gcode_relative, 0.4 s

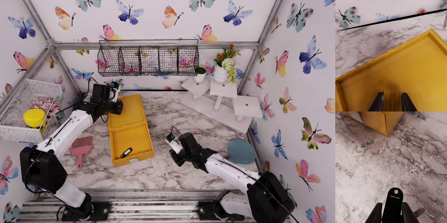R 245 -96 96, 43 48 -77, 73 -68 -2, 24. L 448 186 237, 70 -18 -70, -25 -97 0, 21. Camera -117 -62 893, 62 0 -78, 0 -100 0

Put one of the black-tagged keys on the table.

T1 G91 G1 X-1.8 Y-0.3 Z-48.5 A-0.4 B0.3 C-3.0 S23.1
T2 G91 G1 X0.0 Y0.0 Z0.0 A0.0 B0.0 C0.0 S19.8
